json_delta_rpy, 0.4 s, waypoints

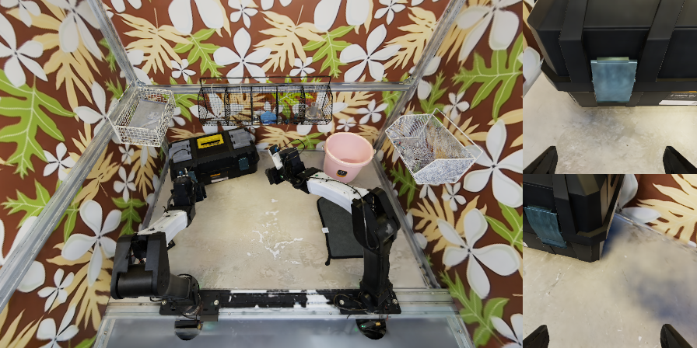R 483 -3 160, 69 36 -62, 50 -86 6, 79. L 406 360 131, 80 25 -55, 29 -96 -1, 79. Camera -110 45 874, 62 1 -78, 0 -100 -2

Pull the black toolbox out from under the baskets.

{"right": {"position": {"x": 8.4, "y": 124.2, "z": -34.6}, "rotation": {"roll": 6.9, "pitch": -6.9, "yaw": -12.9}}, "left": {"position": {"x": 9.9, "y": 3.0, "z": -5.6}, "rotation": {"roll": 0.1, "pitch": 0.1, "yaw": 0.1}}}
